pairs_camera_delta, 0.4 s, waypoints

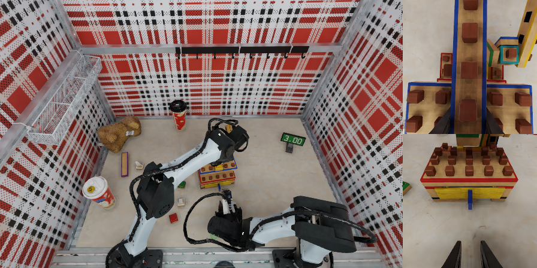R 93 290 859, -14 -33 93, 99 -14 10, 23. L 63 94 874, -9 18 98, 99 -13 11, 31. Camera 899, -1 -64 -77

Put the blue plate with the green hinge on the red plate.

R: position x=-1 y=+0 z=+0 rotation rx=+0.1 ry=-0.8 rz=+0.1 grip=+1 | L: position x=+2 y=+8 z=+9 rotation rx=+0.5 ry=+0.5 rz=-0.2 grip=-14
